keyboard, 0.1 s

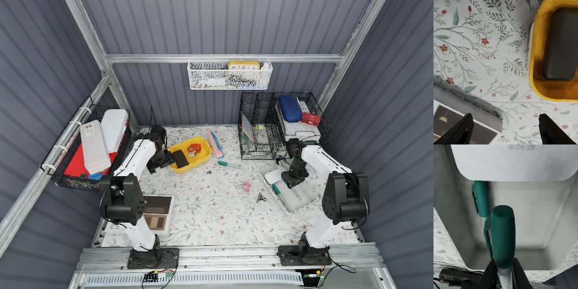R 349 800 401, 7 99 -14, 90 0 43, 14. L -257 765 478, -8 99 15, 85 -1 52, 73. Camera 895, 0 78 63, 100 0 0

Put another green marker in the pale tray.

R> d1 f8 x14 L> x1
